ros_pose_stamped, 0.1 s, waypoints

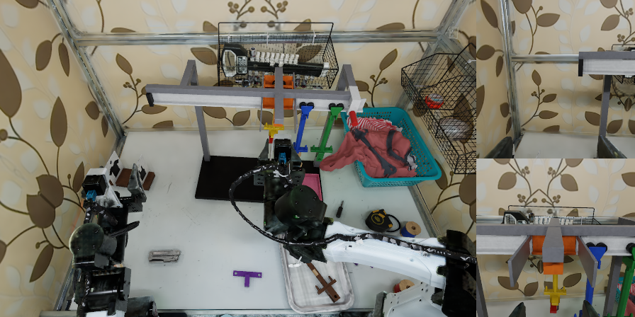R 304 -32 404, 99 -8 14, -8 -100 0, 43. L 256 326 379, 98 8 20, 9 -100 -2, 68. Camera -115 49 881, 62 2 -78, 0 -100 -2
right_pose: {position: {x: 0.3041, y: -0.0325, z: 0.4045}, orientation: {x: 0.655, y: -0.026, z: 0.755, w: 0.032}}
right_gripper: {position: 0.0434}
left_pose: {position: {x: 0.2563, y: 0.3260, z: 0.3794}, orientation: {x: -0.634, y: -0.022, z: -0.772, w: 0.039}}
left_gripper: {position: 0.0677}

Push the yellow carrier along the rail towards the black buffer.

right_pose: {position: {x: 0.3225, y: -0.0323, z: 0.4055}, orientation: {x: 0.655, y: -0.026, z: 0.754, w: 0.031}}
right_gripper: {position: 0.0421}
left_pose: {position: {x: 0.2559, y: 0.3267, z: 0.3798}, orientation: {x: -0.631, y: -0.023, z: -0.775, w: 0.038}}
left_gripper: {position: 0.0676}
